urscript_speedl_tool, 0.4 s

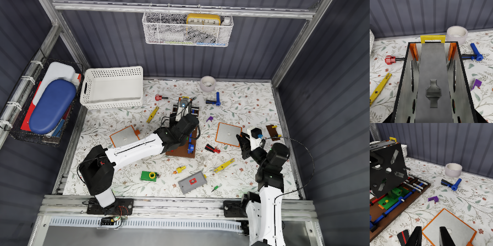R 254 776 366, -47 25 85, 88 0 48, 21. L 6 781 470, 10 49 87, 99 3 -13, 64. Camera 981, 1 88 48, 100 -2 0

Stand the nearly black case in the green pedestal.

speedl(in_tool([0.000, 0.000, 0.000, 0.00, 0.00, 0.00]), a=5) # right
rq_move(198) # right
speedl(in_tool([-0.013, 0.000, 0.005, -0.02, -0.02, 0.03]), a=5) # left
rq_move(191) # left
